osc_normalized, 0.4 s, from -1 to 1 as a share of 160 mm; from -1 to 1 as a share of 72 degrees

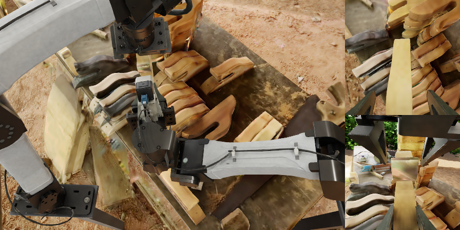R 228 172 179, 98 18 -1, 18 -98 5, 28. L 310 187 225, 44 9 -89, 18 -98 -1, 74. Camera -97 95 657, 47 3 -88, 4 -100 -2

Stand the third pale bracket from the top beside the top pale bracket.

[0.000, 0.000, -0.001, -0.004, 0.000, -0.001, 1.00, 0.000, 0.000, 0.000, 0.001, 0.000, 0.000, 1.00]
